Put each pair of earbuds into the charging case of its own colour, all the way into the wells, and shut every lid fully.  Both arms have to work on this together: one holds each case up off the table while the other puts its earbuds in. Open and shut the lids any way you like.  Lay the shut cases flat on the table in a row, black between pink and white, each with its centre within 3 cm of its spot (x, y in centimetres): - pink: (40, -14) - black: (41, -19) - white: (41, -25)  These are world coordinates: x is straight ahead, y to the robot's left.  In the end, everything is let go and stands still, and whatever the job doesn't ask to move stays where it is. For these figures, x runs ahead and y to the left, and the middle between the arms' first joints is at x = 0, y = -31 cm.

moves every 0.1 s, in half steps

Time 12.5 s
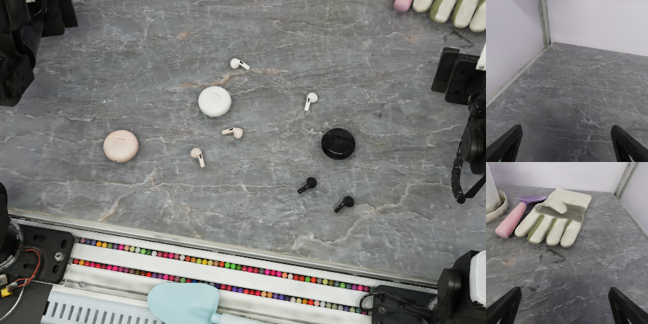C564 R592660373525542587597493475091 L420654402485534593599502516091

L510502480
L523502459498502500500
L539502426492504500494
L553496405487506498494
L560502385477508498488
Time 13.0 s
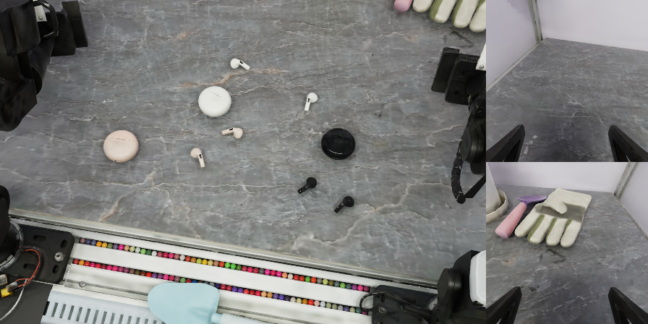C564 R592660373525542587597493475091 L429652391491536593600501509084

L557522369465510500491
L553542358454510505486
L545560349445510508491
L536570347441508513492
L530558354446504514500
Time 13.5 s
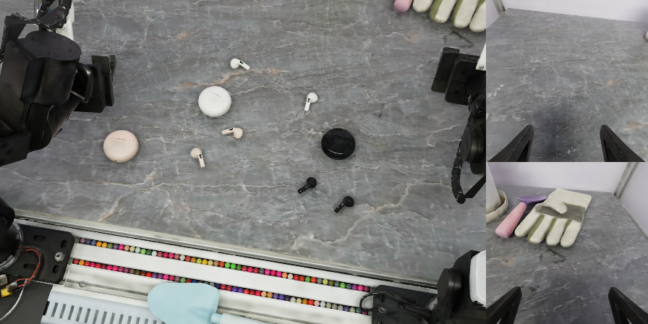C564 R592660373525542587597493475091 L448655365511554583599497489067

L520542370456498514500
L511532384466494513500
L501528408476488513500
L496526425484486511500
L492524459493482507500
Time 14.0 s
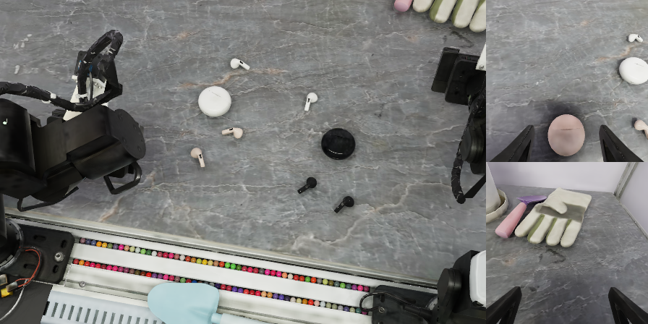C564 R592660373525542587597493475091 L458662342514572568598499481066

L493522483501482504500
L490510500504484501500
L489498506508490500500
L491490508508494500500
L489490508509496502500
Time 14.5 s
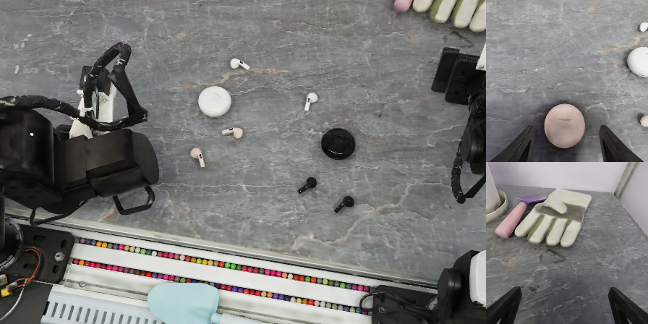C564 R592660373525542587597493475091 L458666340510573567599498487066

L489492508507496505500
L487492507507498505500
L489492506507498505500
L491494504
L492498501
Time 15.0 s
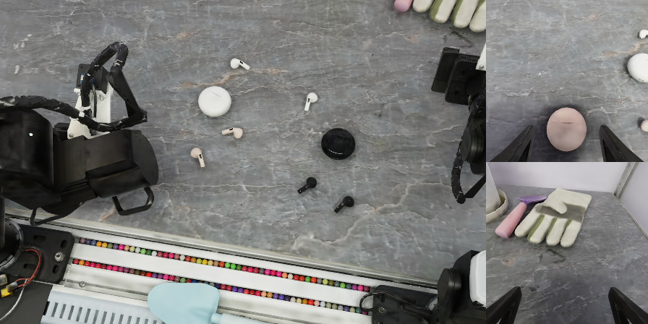C564 R592660373525542587597493475091 L457664341509571570599499488066

L494500501
hold
hold
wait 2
L502510500498502500500
L504520499
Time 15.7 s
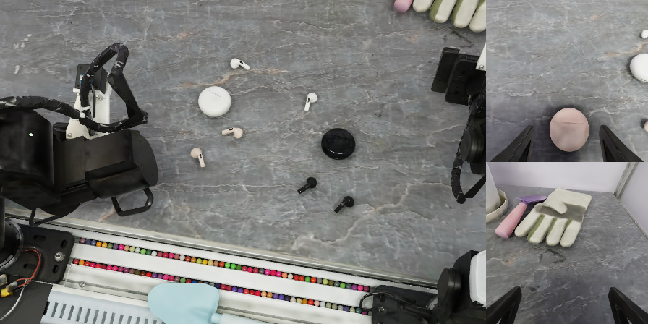C564 R592660373525542587597493475091 L456665342508571570599500488066

L504532499498504500500
L506542499498506500500
L508540499498506498500
L512534500499506496500
L514524499499504494500
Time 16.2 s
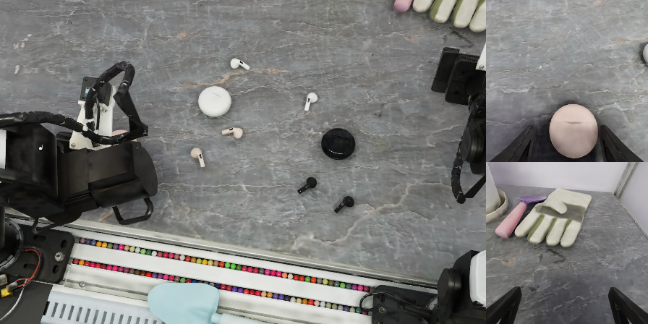C564 R592660373525542587597493475091 L455671341508571570599503486066

L514520499499502494500
L512512500497502494500
L510510500
L506508499
L504508499
